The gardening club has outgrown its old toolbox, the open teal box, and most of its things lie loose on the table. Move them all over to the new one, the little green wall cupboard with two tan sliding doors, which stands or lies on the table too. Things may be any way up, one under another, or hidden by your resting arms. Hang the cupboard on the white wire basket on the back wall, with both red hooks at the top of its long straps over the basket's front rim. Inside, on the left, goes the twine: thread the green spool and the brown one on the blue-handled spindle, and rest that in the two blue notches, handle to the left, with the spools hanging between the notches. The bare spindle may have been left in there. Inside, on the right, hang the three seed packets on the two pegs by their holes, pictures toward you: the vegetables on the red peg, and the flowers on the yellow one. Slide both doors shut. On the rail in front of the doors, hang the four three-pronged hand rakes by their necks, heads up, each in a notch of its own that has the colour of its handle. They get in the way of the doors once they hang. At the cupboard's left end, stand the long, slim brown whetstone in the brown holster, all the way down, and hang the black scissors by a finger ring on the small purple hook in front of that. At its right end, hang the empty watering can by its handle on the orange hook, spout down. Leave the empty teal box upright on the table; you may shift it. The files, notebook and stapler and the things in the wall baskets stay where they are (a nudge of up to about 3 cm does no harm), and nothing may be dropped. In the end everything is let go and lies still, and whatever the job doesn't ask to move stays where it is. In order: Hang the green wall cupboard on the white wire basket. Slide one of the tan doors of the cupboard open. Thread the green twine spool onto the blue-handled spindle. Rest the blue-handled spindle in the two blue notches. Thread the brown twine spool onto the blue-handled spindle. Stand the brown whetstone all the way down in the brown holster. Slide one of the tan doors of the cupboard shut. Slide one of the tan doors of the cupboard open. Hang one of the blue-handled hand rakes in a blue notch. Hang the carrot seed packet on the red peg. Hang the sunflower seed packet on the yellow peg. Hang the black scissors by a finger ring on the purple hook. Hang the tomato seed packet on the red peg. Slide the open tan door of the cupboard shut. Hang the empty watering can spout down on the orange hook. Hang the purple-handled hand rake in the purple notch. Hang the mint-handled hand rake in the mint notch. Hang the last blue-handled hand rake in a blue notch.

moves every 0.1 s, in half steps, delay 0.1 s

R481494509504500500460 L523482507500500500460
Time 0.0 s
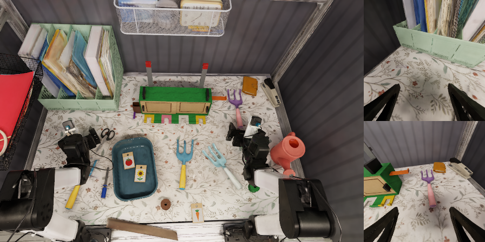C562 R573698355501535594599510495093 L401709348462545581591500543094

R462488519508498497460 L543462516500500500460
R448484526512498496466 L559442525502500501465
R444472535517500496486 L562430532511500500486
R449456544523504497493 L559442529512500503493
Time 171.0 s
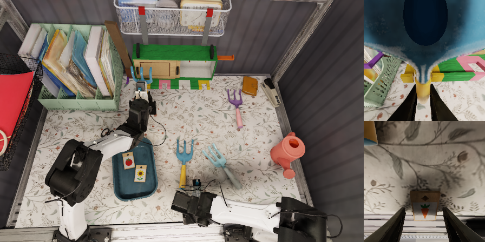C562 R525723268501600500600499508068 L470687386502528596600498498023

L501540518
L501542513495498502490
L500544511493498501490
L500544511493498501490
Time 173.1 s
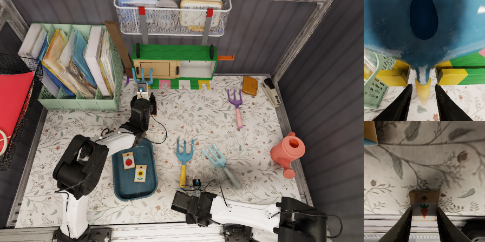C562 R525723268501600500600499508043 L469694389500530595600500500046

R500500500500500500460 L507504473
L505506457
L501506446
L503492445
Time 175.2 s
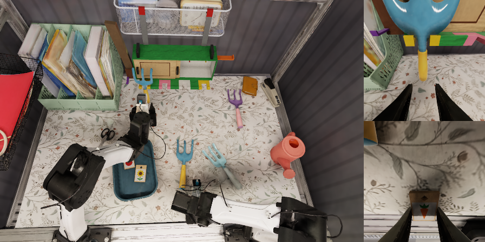C562 R525723268501600500600499508043 L470694376500530595600499500046

L499508497
L500506500
L500504500
L500504500
hold
L500504500
L500504500
L500504500
L500504500
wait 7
R499474502 L495504481488500497507
R500448504503500499490 L489506463478498495507
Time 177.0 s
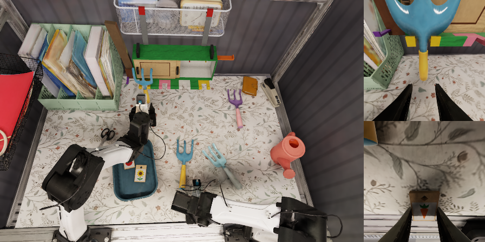C562 R525723268501600500600499508043 L470694375500531595600500500047

R496432531513498501490 L486504451473496493500
R487428557524498506490 L487496449473496491500
R493442569527496503490 L490502452475498492500
R496452576532494500490 L488516452474498496500
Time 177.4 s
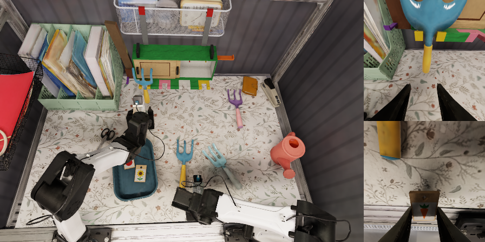C562 R524715271499600504600501507043 L468693370499539592600497502052

R493454584536494502490 L488522450471498497500
R488452586537494505490 L490518450472498495500
R483448593539492505490 L490512450473498493500
R477444597542492509490 L488508450473498493500
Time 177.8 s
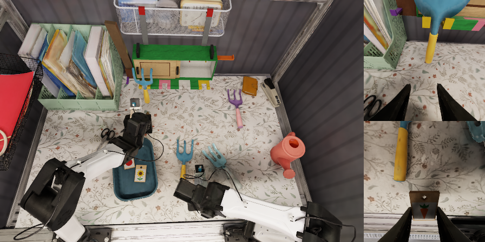C562 R525709283499598520600499508043 L466695363499551586600495505052

R475446598542492509490 L488510450474498494500
R472442599544492510490 L487510449474496496500
R470438602545492512490 L486510451472496495500
R469438600545492512490 L486510451474496496500
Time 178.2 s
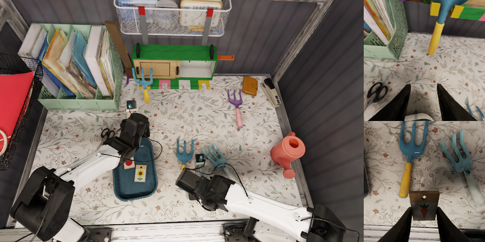C562 R525704295497593536599498511043 L464695357498561579599493507052

R468434604547492513490 L488506452474496494500
R465432605548492514490 L487498453475496492500
R465430605547492513490 L488496456475496492500
R464426606548494514490 L490494457475496492500
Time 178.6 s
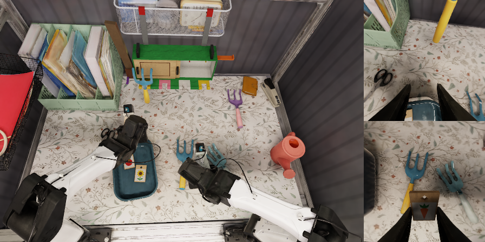C562 R524699307494586551599499514043 L462697349498571571599492510052

R466424607550492514490 L490492457475496492500
R465422605548494516490 L490492457477496493500
R467422605550494516490 L488492456477496493500
R467424605550494514490 L485494457477496493500
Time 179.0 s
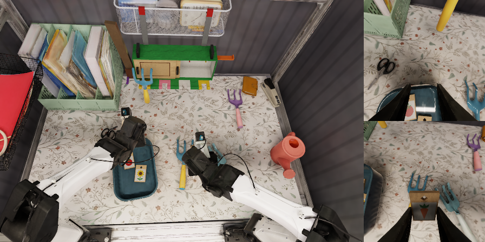C562 R523693319490577564599499516043 L461698343499578563599491512052

R469428602548492514490 L486492460477496493500
R469432602547494511490 L485494457477494493500
R471436601547492511490 L486496455475494492500
R471438596546494510490 L485498457477494493500
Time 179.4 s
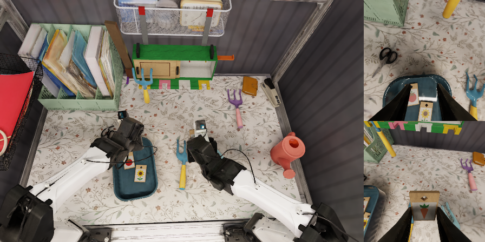C562 R521684334485561578598500518043 L459699336501585552598490515052

R473432597547492513490 L485504457475494492500
R468428597548490514490 L486506455475494492500
R468426593548490516490 L488508456478494491500
R465422594550488516490 L487510458480496492500
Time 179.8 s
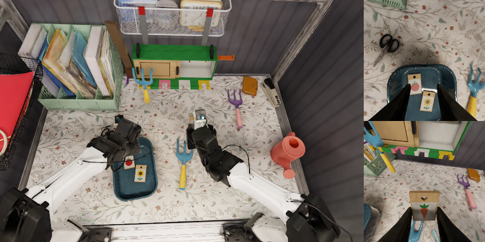C562 R521680347484546587598497519043 L457701330502591542598489519052

R463414595551488517490 L487516458479496493500
R463408593551488517490 L485524457478496495500
R465400596553488518490 L485528457477496497500
R464396591553488518490 L486526462482496497500
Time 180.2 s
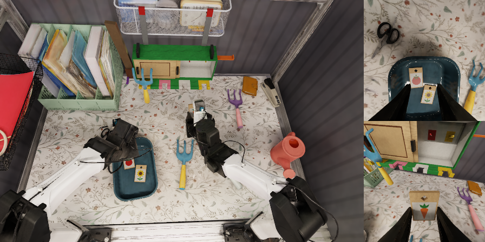C562 R520677359482533593598496521043 L456702326505594535597487521052

R468402582550488516490 L488522467484496498500
R471414564541488515490 L490516472486498498500
R474424552533490514490 L491510479490498498500
R476436546527490513490 L491510481490498498500
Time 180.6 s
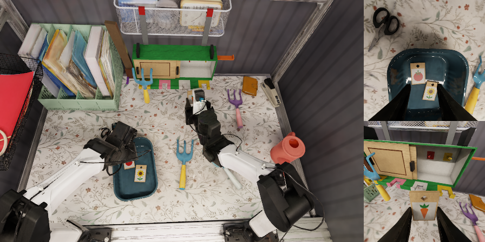C562 R518670370479518596598496522043 L455705323506595529597487522052

R477446545521492511490 L491510481491498501500
R479456539518492510490 L490508483491498501500
R480460533516492509490 L492508484491498501500
R481462531517492507490 L492508484491498501500
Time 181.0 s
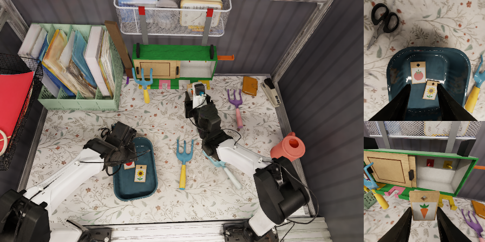C562 R517667375478513597597496522043 L455706322506596528596487523052

R481464529515494506490 L490508483491498501500
R482464532514494508490 L490508483493498501500
R484466528514494508490 L490508483493498501500
R484468522514494508490 L491508485493498501500
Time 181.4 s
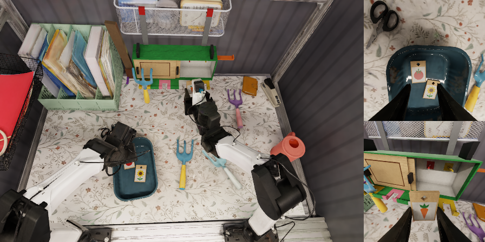C562 R517667378478512597597496523043 L455706321507596527596487523052

R485472515512494507490 L492506488493498501500
R484470513512494507490 L492504488494498500500
R484470513512494507490 L492504488494498500500
R484470513512494507490 L494504489
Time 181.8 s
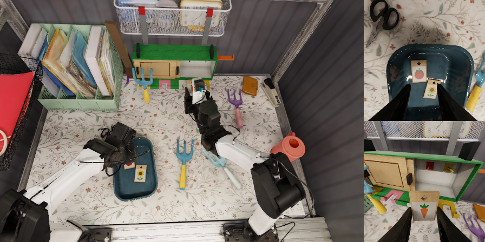C562 R517667379478512597597496523043 L455706321506596526596487523052

R487472510512494507490 L495502491
R491478505509496504490 L496502494
R497484503507498503490
R499490502
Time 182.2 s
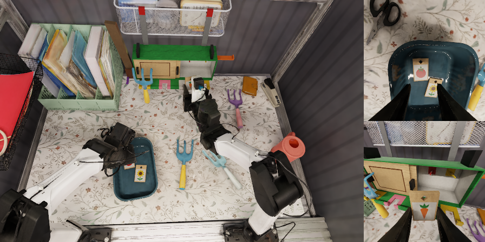C562 R515663380475507597597498525043 L454707319506597524596488524052

R499498502
hold
R500504500
hold
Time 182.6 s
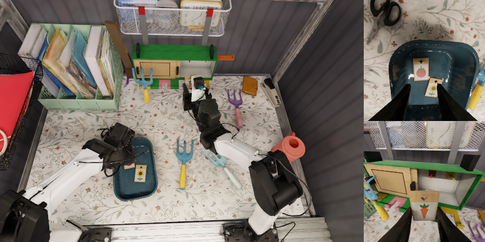C562 R515662381475505597597498526043 L454707319506597524596488524052

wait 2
R502502505
R502502510
R502502522500504500490
R501504533
R498506540500504500490
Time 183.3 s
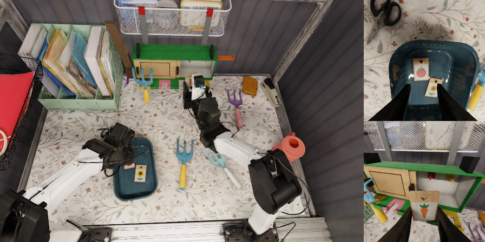C562 R515662383475504597597498525043 L454707319506597524596488524052

R501508544500504500490
R501510544500504500490
R500512541500504500490
R499512539
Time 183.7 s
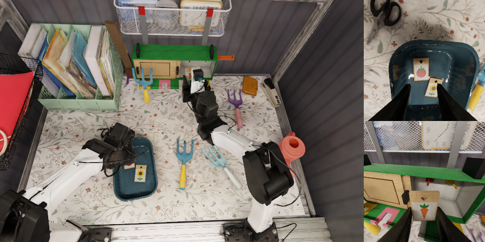C562 R515661390478502597597499522043 L454707319506597524596488524052

R500510532500504500490
R500510522
R499510517
R499510517
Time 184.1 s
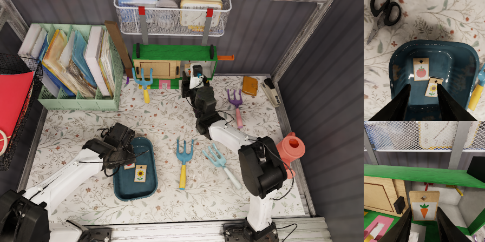C562 R515662395479501598598499521043 L454707319506597524596488524052

R501508513
R503512514
R501516513498502499490
R500516515
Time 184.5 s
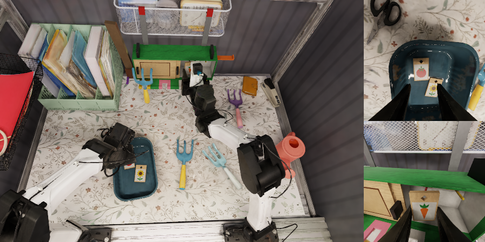C562 R515661398480499598598499520043 L454707319506597524596488524052

R499516513
R500510511
R502504512
R501506509
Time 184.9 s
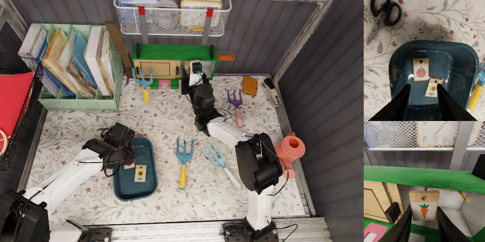C562 R515662399480499598598499520043 L454707319506597524596488524052

R500510504
R501510503
R501510503
R501510503
R501510503
R501510503
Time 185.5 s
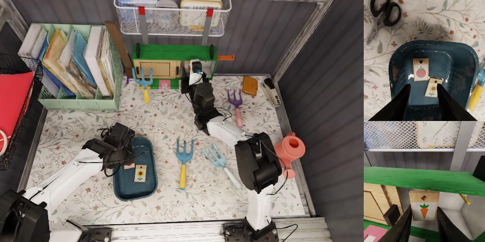C562 R514662400480499598598499520043 L454707319506597524596487524052

R502508501
R500508500
R500504500
hold
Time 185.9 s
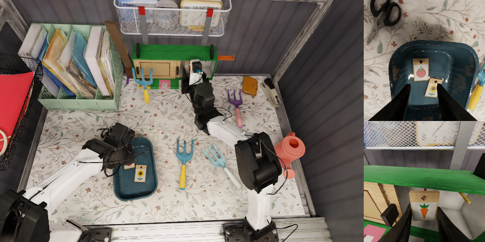C562 R515663400480500598598499520043 L454707319506597524596487524052

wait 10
R499502502
hold
R498502506502502501490 L500524504493500506500
R499502508 L500544506488500508500
R499502508 L499558508483500510500
R501502509 L498556510483500510500
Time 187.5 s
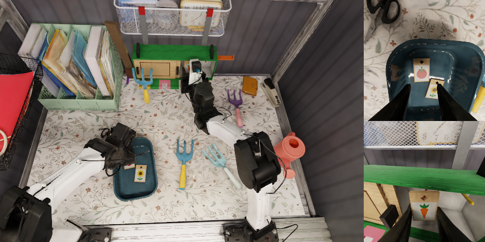C562 R514663401480500598598499520043 L454710319505598520596490525052

R501502509 L500540515488500508500
R501502509 L502526520493502506500
R500502504 L503520519496502505500
R500500504 L503520514494502504500
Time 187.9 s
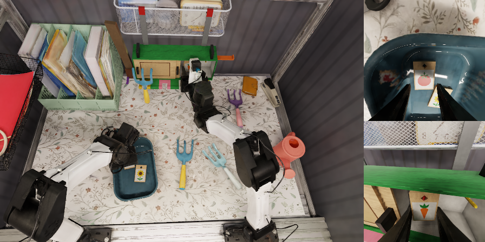C562 R514663402480500598598499520043 L453717319501599513596496526052

R500500504 L502522512493502506500
R501500507 L502522512493502506500
R500500506502500501490 L500522511493502506500
R500500506 L501518509493502506500
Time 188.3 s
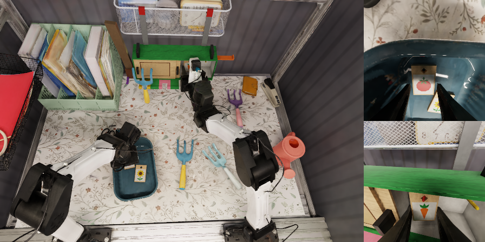C562 R514663403480499598598499520043 L453720320500599510597498526052

L499514508496502505500
L499508508
L500506506
L500506506
